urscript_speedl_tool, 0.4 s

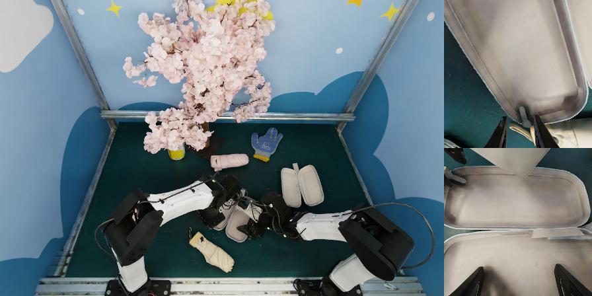R 110 873 361, -63 70 32, 46 1 89, 79. L -28 839 350, -10 99 12, 58 15 -80, 28. Camera 891, 2 78 63, 100 -3 0

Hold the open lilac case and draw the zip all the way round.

speedl(in_tool([0.000, 0.000, 0.000, 0.00, 0.00, 0.00]), a=5) # right
rq_move(31) # right
speedl(in_tool([0.012, -0.018, 0.003, -0.03, 0.14, 0.28]), a=5) # left
rq_move(176) # left
